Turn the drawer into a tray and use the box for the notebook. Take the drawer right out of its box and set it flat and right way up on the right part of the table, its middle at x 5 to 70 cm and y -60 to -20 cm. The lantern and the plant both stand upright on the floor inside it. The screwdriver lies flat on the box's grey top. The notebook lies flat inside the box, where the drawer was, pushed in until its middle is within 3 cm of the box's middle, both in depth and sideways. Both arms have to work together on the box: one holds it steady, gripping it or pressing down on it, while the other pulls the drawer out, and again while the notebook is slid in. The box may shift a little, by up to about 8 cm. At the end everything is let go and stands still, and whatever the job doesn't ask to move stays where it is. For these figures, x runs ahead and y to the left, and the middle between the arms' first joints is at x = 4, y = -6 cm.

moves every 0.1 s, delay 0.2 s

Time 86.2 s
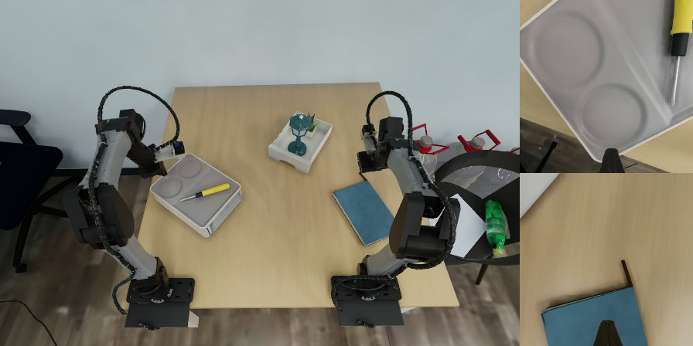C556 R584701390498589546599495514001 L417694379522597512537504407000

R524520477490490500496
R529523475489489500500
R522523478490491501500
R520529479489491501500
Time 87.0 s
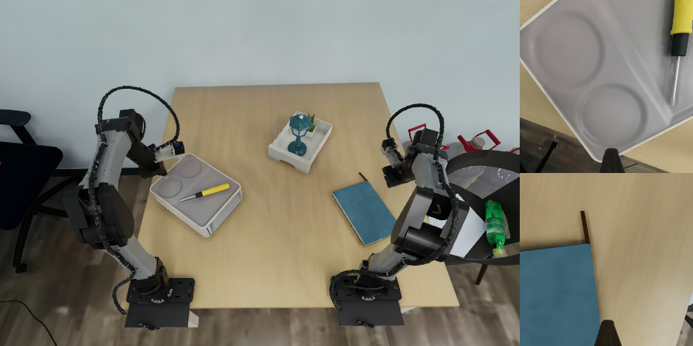C556 R603708379499593536596491526000 L417694379522597512537504407000

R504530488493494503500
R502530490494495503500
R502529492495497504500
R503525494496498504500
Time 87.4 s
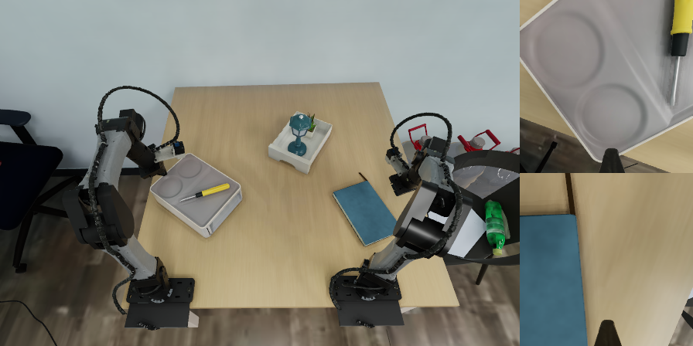C556 R608714375498595530594492532000 L417694379522597512537504407000

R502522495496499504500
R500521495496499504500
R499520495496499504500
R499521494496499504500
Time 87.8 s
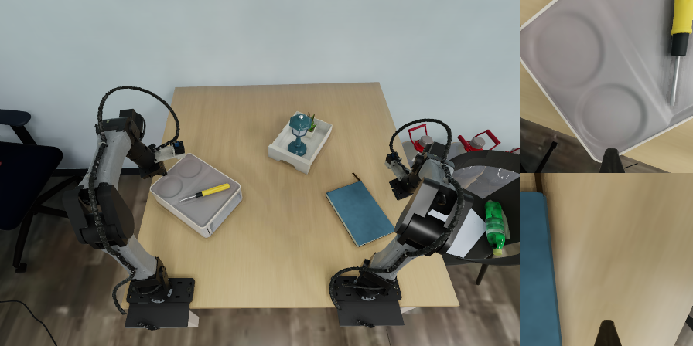C556 R610718374498596529594492534000 L417694379522597512537504407000

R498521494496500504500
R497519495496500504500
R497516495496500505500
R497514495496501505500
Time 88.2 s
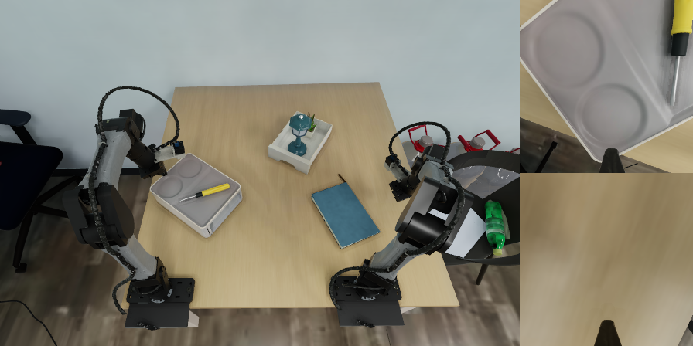C556 R610721374498596529593491535000 L417694379522597512537504407000

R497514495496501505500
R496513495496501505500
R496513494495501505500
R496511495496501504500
